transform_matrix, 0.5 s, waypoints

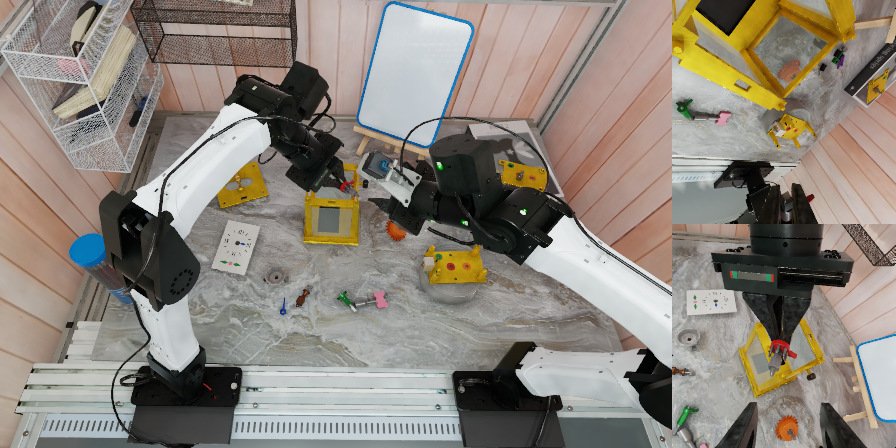R 262 -42 302, 59 61 -54, 81 -43 40, 38. L 318 25 249, 7 -56 -83, 67 -59 45, 7. Camera -151 41 839, 54 -2 -84, 1 -100 2
right matrix: -0.011 0.810 0.586 0.262 0.670 -0.429 0.606 -0.042 0.742 0.400 -0.538 0.302; gripper: 0.038
left matrix: 0.738 0.671 0.068 0.318 0.586 -0.589 -0.556 0.025 -0.333 0.450 -0.828 0.249; gripper: 0.007

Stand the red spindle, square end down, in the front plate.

right matrix: -0.043 0.788 0.614 0.270 0.652 -0.443 0.615 -0.036 0.757 0.427 -0.495 0.314
left matrix: 0.607 0.788 0.101 0.323 0.657 -0.426 -0.622 0.026 -0.448 0.444 -0.776 0.277; gripper: 0.000
